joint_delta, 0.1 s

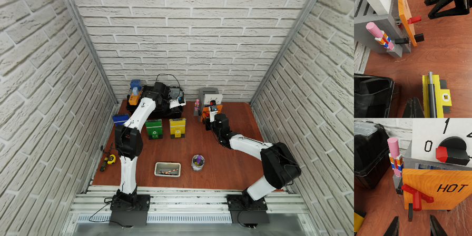R joints 25 93 51 18 14 2, 448 -141 176, 90 16 -40, 20 -98 5, 36. L joints -17 122 119 -56 36 64, 467 60 222, 23 -69 -69, -97 -8 -25, 0. Camera -117 68 885, 62 0 -78, 0 -100 1

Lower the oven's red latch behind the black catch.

R493506486514490493501
